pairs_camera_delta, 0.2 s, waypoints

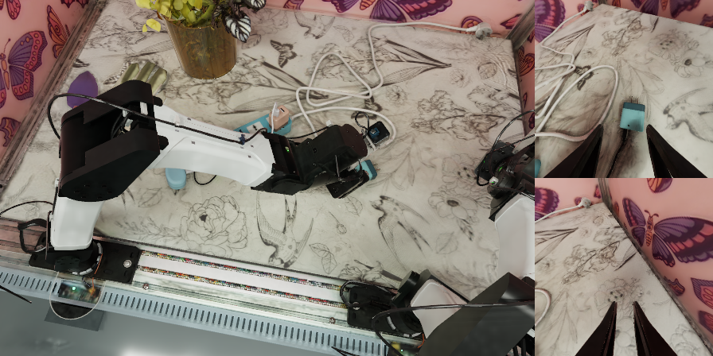R 441 -30 658, 46 -26 85, 79 55 -26, 24. L 175 -30 723, 64 -11 76, 47 84 -28, 59. Camera 700, 0 -43 -90

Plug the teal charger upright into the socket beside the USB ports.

R: position x=+0 y=+0 z=+0 rotation rx=+0.0 ry=-0.4 rz=-0.5 grip=+1 | L: position x=+14 y=+2 z=+5 rotation rx=-1.4 ry=+5.7 rz=-9.3 grip=-1
